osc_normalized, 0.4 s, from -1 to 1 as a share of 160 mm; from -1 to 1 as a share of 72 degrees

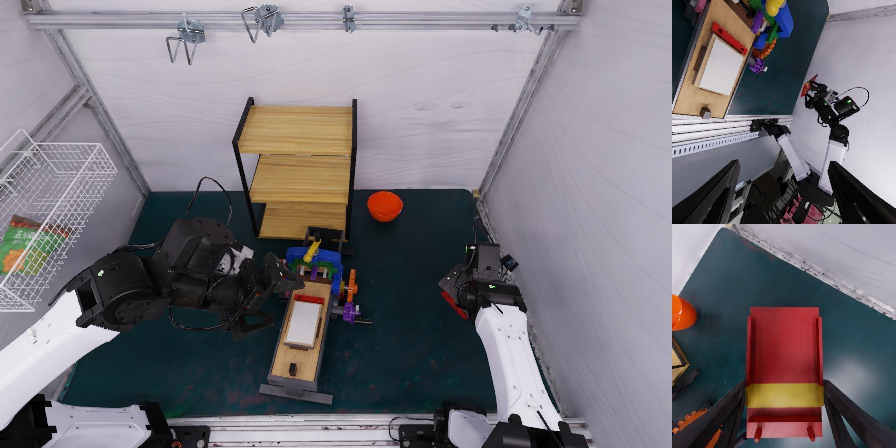R 272 -371 151, 50 -22 -84, -73 -62 -28, 79. L 152 22 341, 22 -72 -66, 31 -59 75, 91. Camera -139 -67 873, 66 0 -75, -1 -100 0

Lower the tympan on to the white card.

[-0.257, 0.361, 0.396, -0.011, -0.252, 0.342, 0.17, -0.035, 0.050, 0.285, -0.170, 0.016, 0.025, -0.99]
